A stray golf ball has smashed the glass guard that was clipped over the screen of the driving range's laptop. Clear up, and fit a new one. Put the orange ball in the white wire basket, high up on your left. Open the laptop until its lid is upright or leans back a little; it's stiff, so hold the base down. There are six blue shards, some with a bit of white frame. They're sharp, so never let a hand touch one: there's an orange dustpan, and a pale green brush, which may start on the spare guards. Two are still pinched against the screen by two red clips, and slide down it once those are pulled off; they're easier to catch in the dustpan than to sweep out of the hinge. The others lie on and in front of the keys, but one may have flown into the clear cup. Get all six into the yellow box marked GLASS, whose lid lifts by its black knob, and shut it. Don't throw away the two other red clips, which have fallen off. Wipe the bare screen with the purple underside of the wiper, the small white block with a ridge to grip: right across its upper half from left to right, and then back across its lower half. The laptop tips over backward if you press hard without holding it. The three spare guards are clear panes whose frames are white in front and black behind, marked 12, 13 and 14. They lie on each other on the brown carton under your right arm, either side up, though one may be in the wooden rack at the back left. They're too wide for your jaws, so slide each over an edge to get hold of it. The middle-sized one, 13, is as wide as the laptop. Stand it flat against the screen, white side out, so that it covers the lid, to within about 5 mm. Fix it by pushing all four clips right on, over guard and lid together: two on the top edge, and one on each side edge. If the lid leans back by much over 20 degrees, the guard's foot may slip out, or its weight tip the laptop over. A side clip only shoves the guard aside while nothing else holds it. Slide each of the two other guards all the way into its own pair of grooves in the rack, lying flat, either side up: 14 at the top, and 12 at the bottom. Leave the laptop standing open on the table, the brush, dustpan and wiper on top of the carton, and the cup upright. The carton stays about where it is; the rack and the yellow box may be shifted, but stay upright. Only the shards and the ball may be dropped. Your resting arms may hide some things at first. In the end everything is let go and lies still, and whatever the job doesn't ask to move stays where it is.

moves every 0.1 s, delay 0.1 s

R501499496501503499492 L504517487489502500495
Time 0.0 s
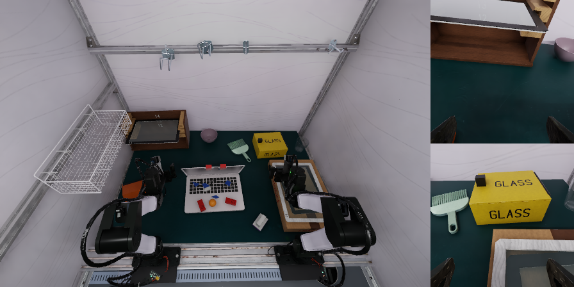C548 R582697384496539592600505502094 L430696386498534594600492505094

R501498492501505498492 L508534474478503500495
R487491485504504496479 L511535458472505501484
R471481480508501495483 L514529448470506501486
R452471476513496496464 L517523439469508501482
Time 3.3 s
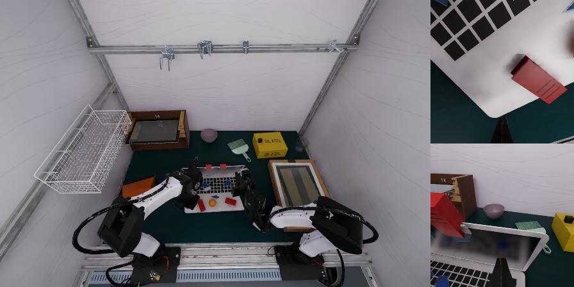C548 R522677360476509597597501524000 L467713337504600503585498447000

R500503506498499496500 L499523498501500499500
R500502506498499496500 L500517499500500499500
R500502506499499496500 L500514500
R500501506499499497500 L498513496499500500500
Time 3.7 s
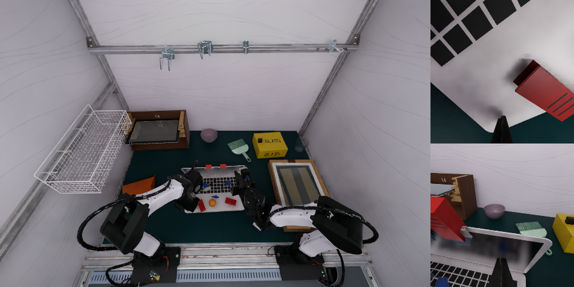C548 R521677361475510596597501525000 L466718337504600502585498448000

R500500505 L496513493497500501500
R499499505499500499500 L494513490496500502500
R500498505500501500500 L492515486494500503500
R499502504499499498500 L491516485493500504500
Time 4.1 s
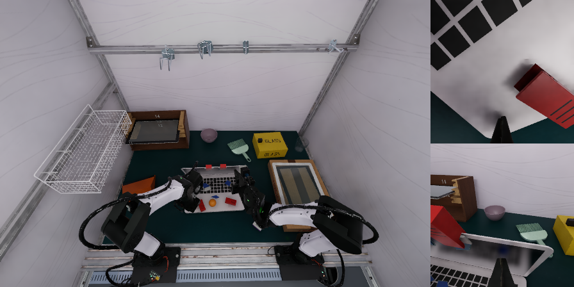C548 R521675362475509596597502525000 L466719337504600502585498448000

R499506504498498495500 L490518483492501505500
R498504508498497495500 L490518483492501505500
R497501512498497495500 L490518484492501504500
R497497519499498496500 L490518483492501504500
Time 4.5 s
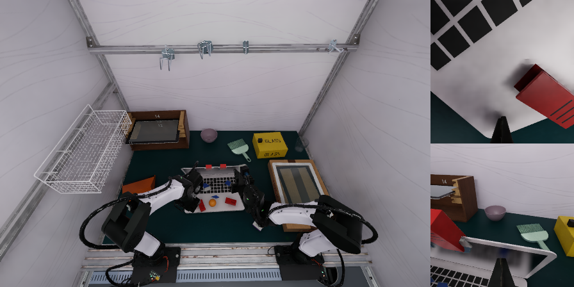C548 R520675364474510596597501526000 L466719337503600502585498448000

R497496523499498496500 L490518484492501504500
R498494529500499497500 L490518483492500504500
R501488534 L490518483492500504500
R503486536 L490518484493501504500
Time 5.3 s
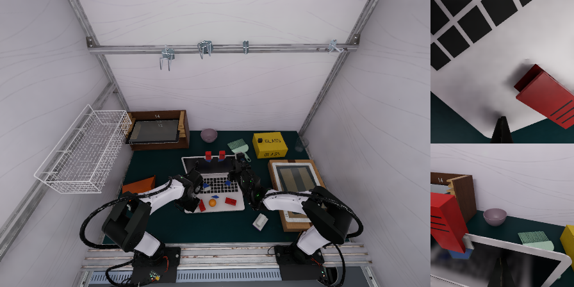C548 R518674379472513595596499529000 L466719337503600502585498448000

R506493519 L490518484493501504500
R506493518502503500500 L490518483493500504500
R506493516502502501500 L490518484493500504500
R506493518502502501500 L490518484493501504500
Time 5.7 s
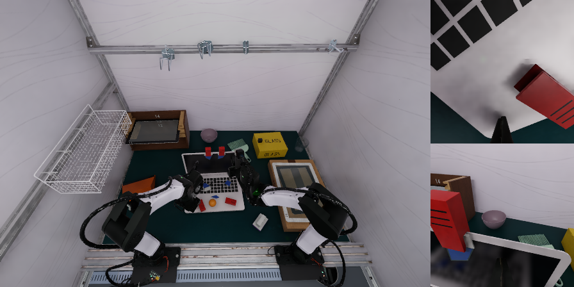C548 R518674383472513595596499528000 L466719337503600502585498448000

R506493516502502501500 L490518483492501504500
R507493516502503501500 L490518483492501504500
R507492516503503502500 L490518484493501504500
R508492517503504502500 L490518483493501504500
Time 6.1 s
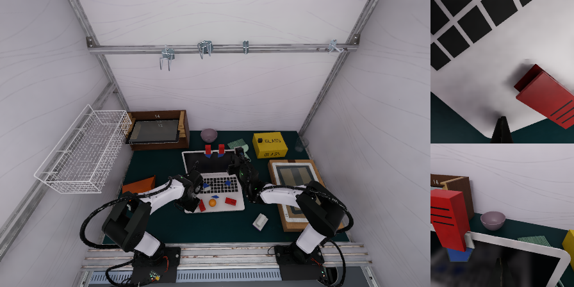C548 R518674385472513595596500528000 L466719337503600502585498448000

R508492515503503502500 L490518484493501504500
R508492512503503502500 L490518483493501504500
R508492510502503502500 L490518484493501504500
R508492509502503501500 L490518483493501504500
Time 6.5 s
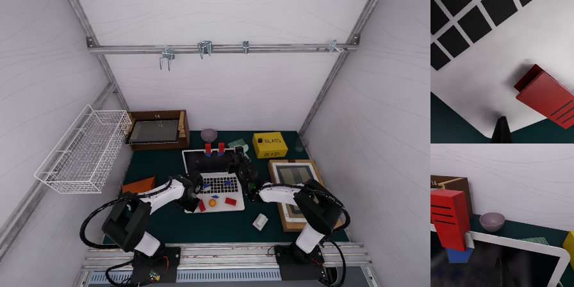C548 R518674387473512595596500528000 L466719337503600502585498448000

R508492509502503501500 L490518483493501504500
R508492509502503501500 L490518483492501504500
R508492509502503501500 L490518484493501504500
R507493506502503501500 L490518483493501504500
R506495505502503501500 L490518484493501504500
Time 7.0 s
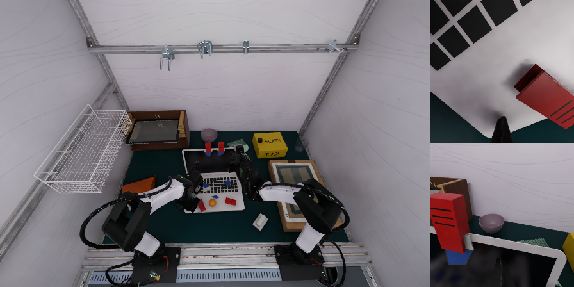C548 R518673388473511596596501527000 L466719337503600502585498448000

R505496503 L490518484493501504500
R504497502 L490518483493501504500
R504498501 L490518483493501504500
R503499501 L490518484493501504500
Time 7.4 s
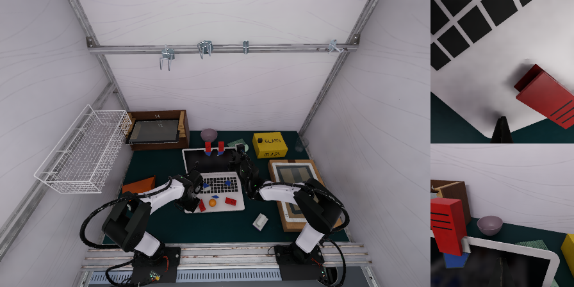C548 R519672389474510596597501526000 L466719337503600502585498448000

L490518484493501504500
L490518483493501504500
R499502499 L490518484493501504500
R499502499 L490518484493501504500
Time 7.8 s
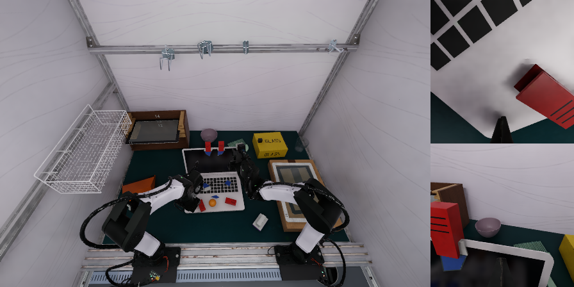C548 R520671389476509597597501524000 L466719337503600502585498448000

R499502499 L490518484493501504500
R499502499 L490518484493501504500
R499502499 L490518483493501504500
R499502499 L490518483493501504500
R499502499 L490518484493501504500
R499502499 L490518484493501504500
R499502499 L490518483493501504500
R500502499 L490518484493501504500
R501508489498499498500 L492510487494501503500
R502515479496499496500 L495501491495501502500
R507520468493494493514 L496487494497498501500
R511520459491489492509 L498474498499495500500
R531511474491490493521 L506465503502486498514
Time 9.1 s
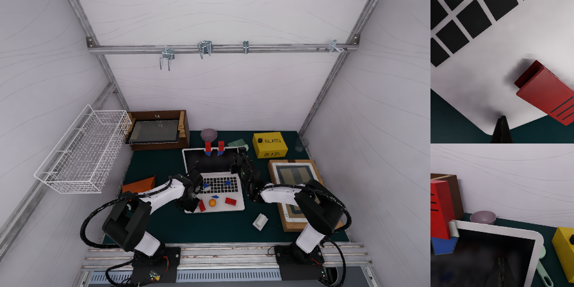C548 R525676385478515596597497522011 L466717336502600499586498449000

R548509493490493494513 L513462507504478497510
R559516519488498495523 L518472502502470497519
R557525533486501495515 L519483497499464498510
R542534542484499498521 L517492494497460499520
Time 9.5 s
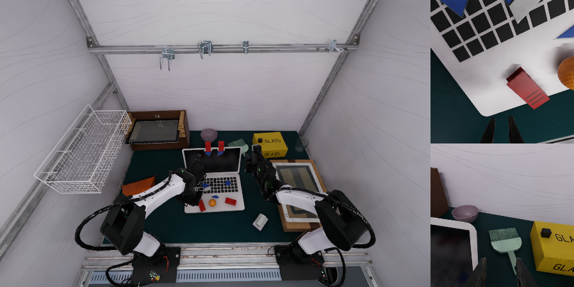C548 R547676390486521597599495515038 L472707338505600505595497469020

R531533552484499502514 L517496494496457500514
R525537557485499504508 L517498495496457500512
R524539557486499505500 L518499496496457500500
R521537552489499505500 L515500496497462500500
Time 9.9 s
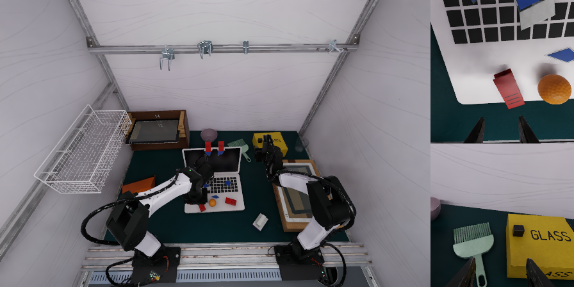C548 R562684411495533594600496506051 L479706337503600503600496507038

R518533547491499505500 L512502496497467500500
R507524532493497504500 L507503495497475501500
R500517521495495503500 L503504495497482501500
R490511506496494503500 L500503496498489501500
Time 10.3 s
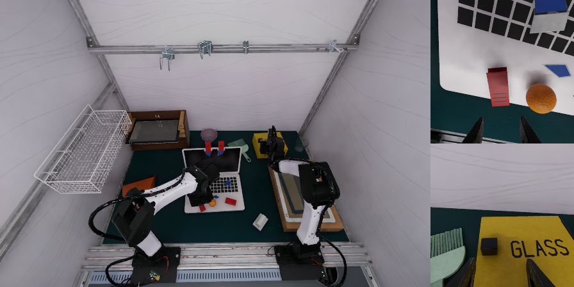C548 R572692426501537593600497500051 L483706336502600502594497533038

R487509500496493503500 L499502497498493500500
R487508496496494503500 L499501497498496500500
R487508496496494503500 L499501497
R487508496496494503500 L499501497
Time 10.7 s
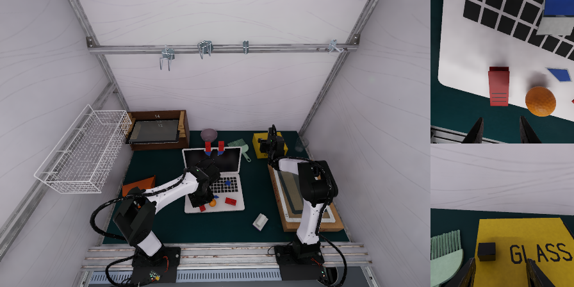C548 R572692427500537593600498501051 L483706336502600502592498538038

R487507496496494503500 L499501497
R489506497497495502500 L499501497
R492504498498496502500 L499501498
R494502499
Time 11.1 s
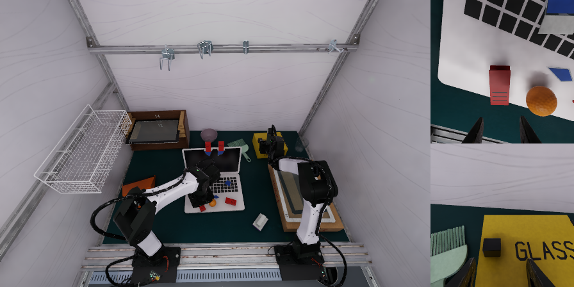C548 R570693426496540592600499505051 L483707335502600501592498539038

R496501499
R498500500
hold
hold
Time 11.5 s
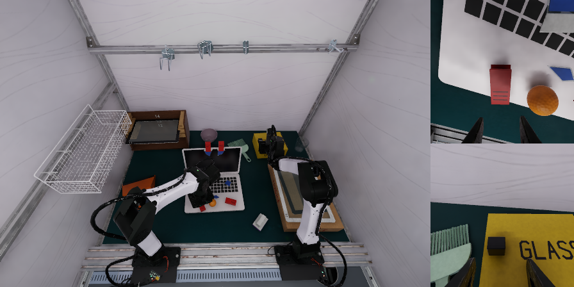C548 R569694426494540591600500506051 L483707335502600501592498539038

hold
R499498506502500500500 L502508503502501499500
R498496513504500500500 L504515507504501498500
R498504520503500500500 L501525505503501499500
R498511524 L497531502502501501500
R499514521 L497527501
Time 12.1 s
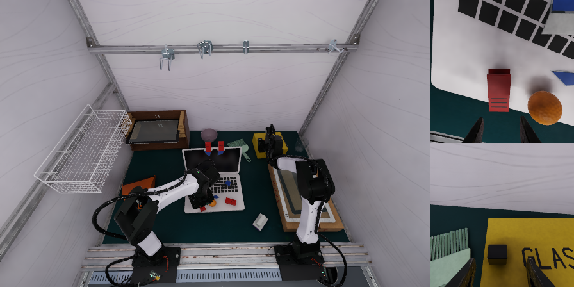C548 R569696431494540592600500506051 L482712335502600500592498539038

R500513517501500499500 L499520503
R501508511 L501512504502501499500
R501502510501501500500 L501509504
R502500506501501500462 L500507502
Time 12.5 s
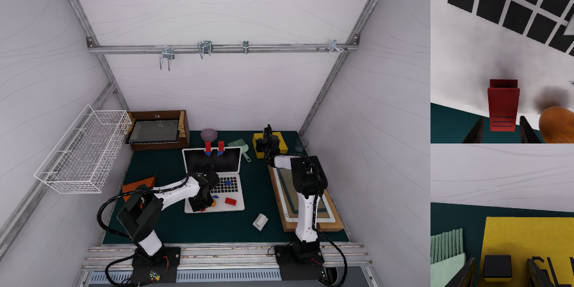C548 R568701435494541591600500506051 L482716335501600500592499539038

R502499504501501500462 L499505501
R502501501500501500480 L499504500
R504501500500501499490 L499504500
R504501500500501499490 L499504500
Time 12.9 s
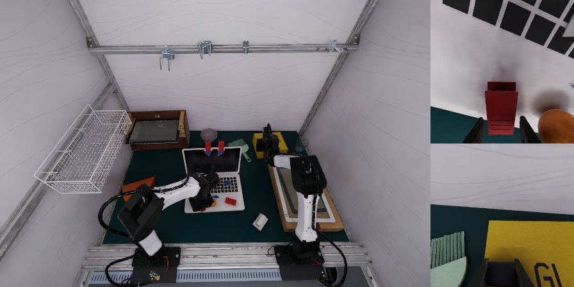C548 R567700436493540591600501507024 L482717335502600501592498539038

R504501500500501499490 L499503501
R504501499501501499490
R503500498502501499490
R502500490
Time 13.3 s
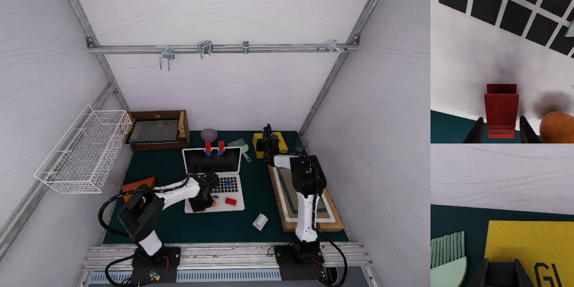C548 R567700436493540591600501507024 L482718335502600501592498538038

R501500481
R502501474
R502501469
R500507466495501501490
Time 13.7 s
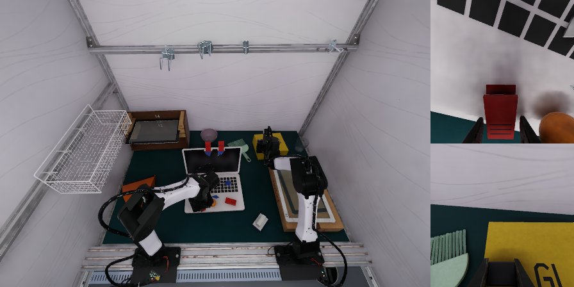C548 R567700432493537593600500508025 L482718335502600501593498538038

R498512464491499503490
R496500473491498510490
R495489481490497518490
R499475490490497527490
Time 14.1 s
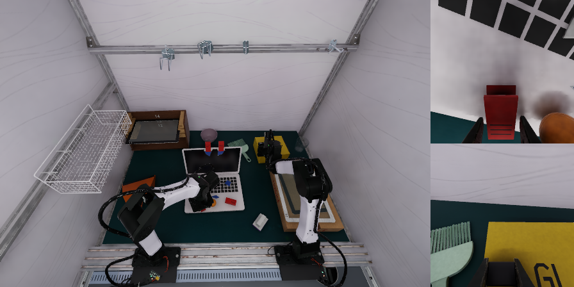C548 R568698427491537592600505508025 L482718335502600501593498538038

R501465494491496534490
R503459495491495538490
R506456494492494540490
R511455493492494541490
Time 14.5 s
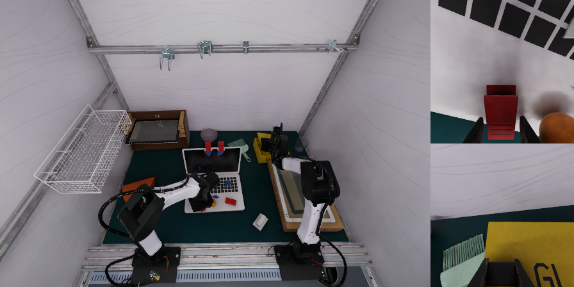C548 R571686428479536591593535507025 L482718335502600501593498538038

R514455493493494541490
R518456494495493541490
R521457496496493540490
R524459496497493540490
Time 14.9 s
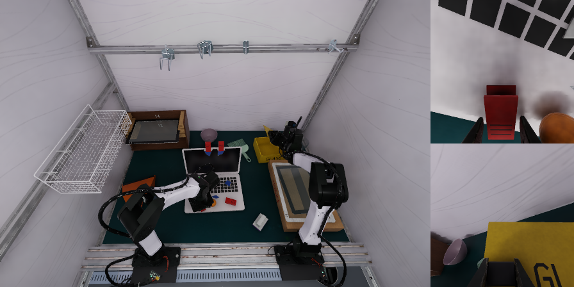C548 R580674428467528590574567506025 L482718335502600501593498538038

R527461496498493539490
R529464496499493538490
R531466497500493537490
R534470498500493536490
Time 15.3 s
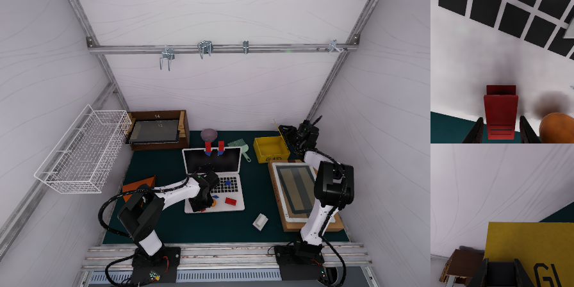C548 R594665429459517589544590504025 L482718335502600501593498538038

R536474498501493535490
R536481498501494533490
R537486498501495531490
R531490497501496526490
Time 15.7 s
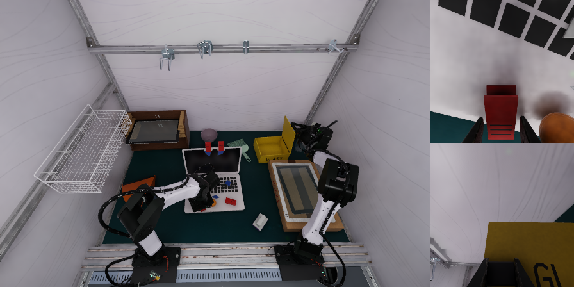C548 R608662430455503589509600501025 L482718335502600501593498538038

R526493497501496522490
R521496497501497518490
R518499497501496516490
R515502497500497512490
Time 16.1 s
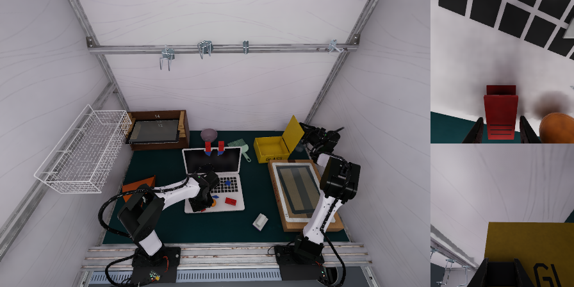C548 R618663431456495589486599498025 L482718335502600501593498538038

R512504498499497510490
R506503497500497505490
R503502497500498503490
R500501497
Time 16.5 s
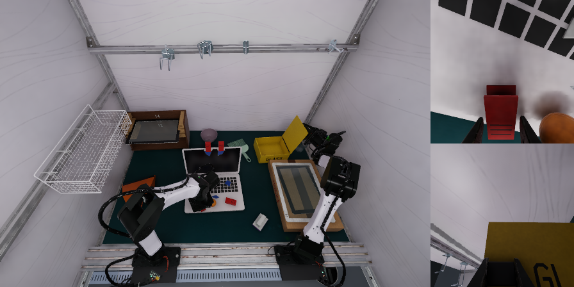C548 R622664431456492590477597498025 L482718335502600501593498538038

R499500497
R499500497
R498500497
R498500497
R498501497
R498500497
R498500497
R498500497
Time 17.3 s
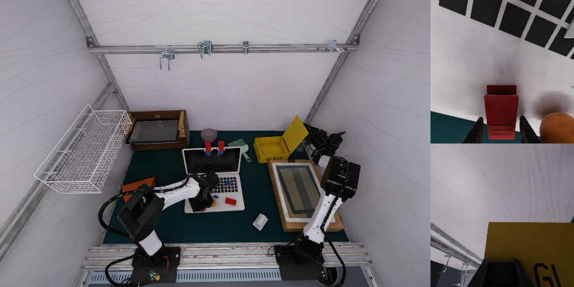C548 R622664431456491590476597498025 L482718335502600501593498538038

R498500497
R498500497
R498500498
R498500498
R498500499
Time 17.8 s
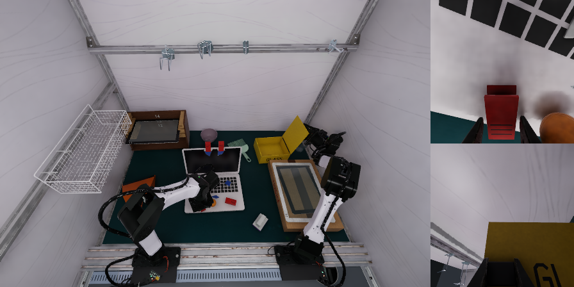C548 R622664431456491589476597498024 L482718335502600501593498538038

R498500499
R498500499
hold
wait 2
R499501500500499499526 L500500500500499501461
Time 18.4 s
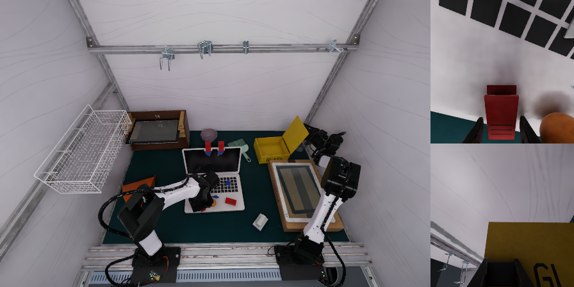C548 R622664430455491589476597498024 L482718335502600501593498538038

R499501500500499499526 L500500500500499501461
R501500501500501500518 L500500500500499500474
R504498504500504501500 L500499501500499500474
R506498505500505501500 L500499501500499500474
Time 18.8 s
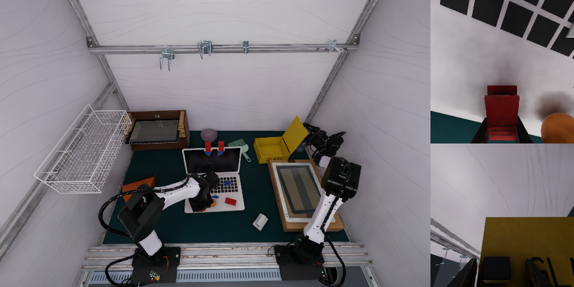C548 R620665429451492587478598497049 L482718335501600501593499538027

R507498504500505501500
R505500502500504501500
R502501500499502501500
R501502495
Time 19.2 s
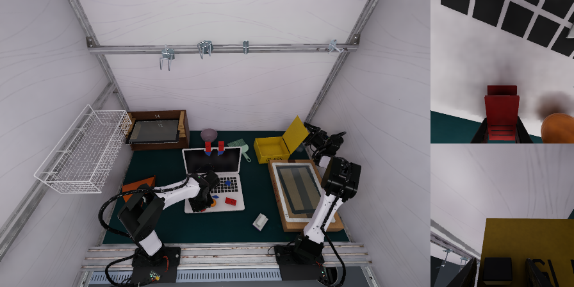C548 R621665429453492588478597497049 L482718335501600501592499538027

R501501491500499500500
R506499487
R508494486
R509493486501499500500
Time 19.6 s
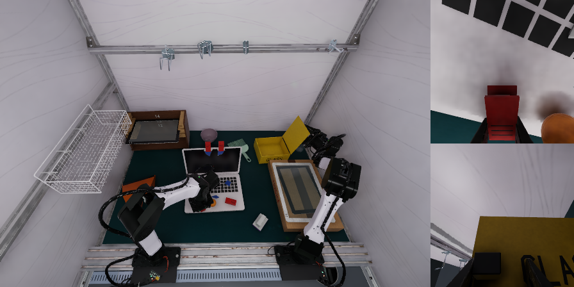C548 R623668427454493589477597496049 L482718335501600501592499538027

R506492487
R503490489
R500489491
R501488492502499500500
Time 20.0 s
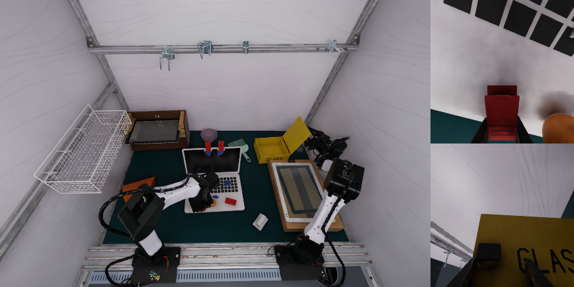C548 R626669425455493589477597496050 L482718334501600500592499538027

R502488492
R504487491
R504484492
R501483494
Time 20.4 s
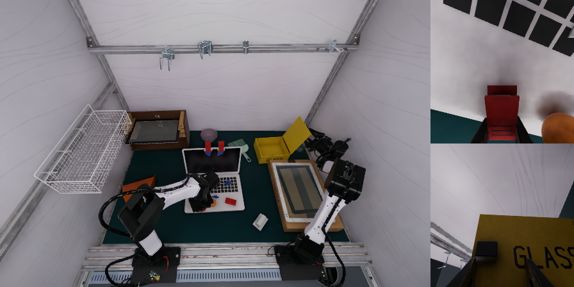C548 R628670423455493589476597495050 L482718335501600501592499538027

R498484495
R496484496
R497484496
R496484496
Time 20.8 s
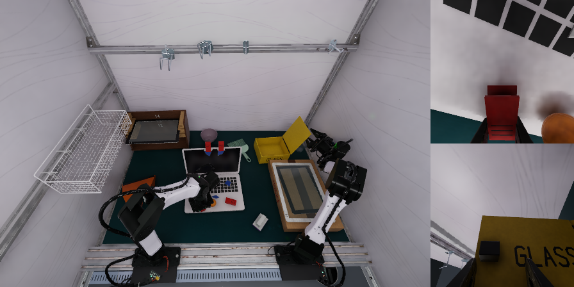C548 R629669423455493589476597496050 L482718335501600501592499538027

R497485497
R498489498
R499495499
hold
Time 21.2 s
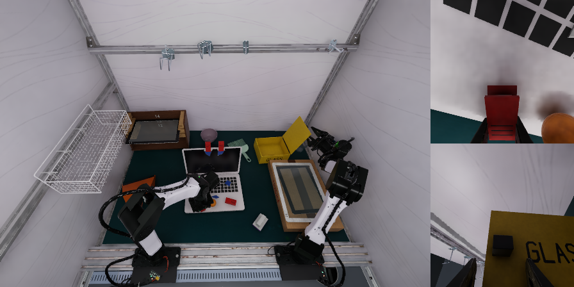C548 R628665422454491589477597498050 L482718335501600501592499538027

R500502501
R501502501
R501502501
R501502500
R500502501
R500502501
R500502501
R501502500
R500502500
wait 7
L497491497499498501490
L494481495498496502490
L495477482498495502490
